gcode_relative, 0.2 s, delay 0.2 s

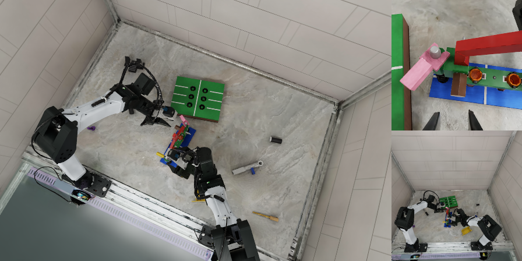R 220 7 91, 8 87 -49, -100 8 -1, 63. L 342 80 102, 1 -74 -68, -100 -4 3, 26. Camera 128 -128 1012, 24 10 -97, 40 -92 0

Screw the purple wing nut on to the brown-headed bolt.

T1 G91 G1 X1.3 Y-6.9 Z1.6 A-1.2 B1.3 C-1.5 S63.4
T2 G91 G1 X-2.5 Y37.8 Z-7.6 A5.1 B5.2 C12.8 S31.8
